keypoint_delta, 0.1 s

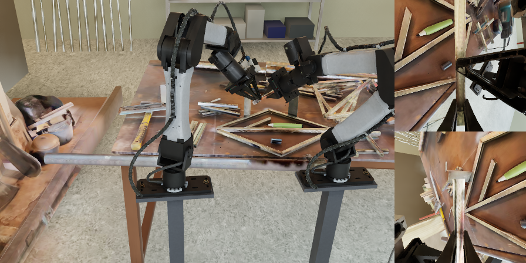R 229 553 1230, -48 64 60, 51 76 -40, 11. L 187 549 1195, 68 73 -12, 61 -65 -46, 11. Camera 710, 0 49 87, 100 0 0

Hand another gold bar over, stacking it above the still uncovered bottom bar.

R500500499506508495494491505 L500500500515484489485516512
